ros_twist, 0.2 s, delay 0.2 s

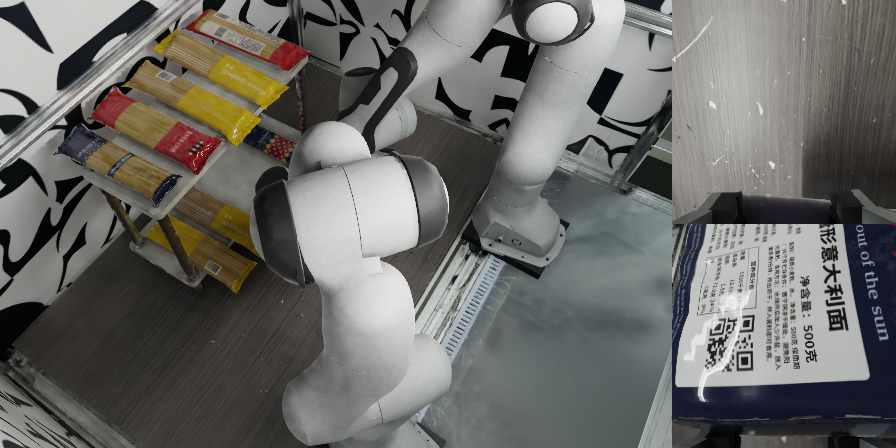R 302 -131 122, -20 30 -93, 98 5 -19, 45. L 290 34 119, -16 -26 -95, 98 7 -18, 45. Camera -109 516 1177, 32 -43 -84, -82 -57 -2

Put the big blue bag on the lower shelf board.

right_twist: {linear: {x: 0.098, y: 0.008, z: -0.004}, angular: {x: -0.06, y: -0.24, z: 0.01}}
right_gripper: {position: 0.045}
left_twist: {linear: {x: 0.101, y: 0.009, z: -0.001}, angular: {x: 0.05, y: -0.23, z: -0.01}}
left_gripper: {position: 0.045}
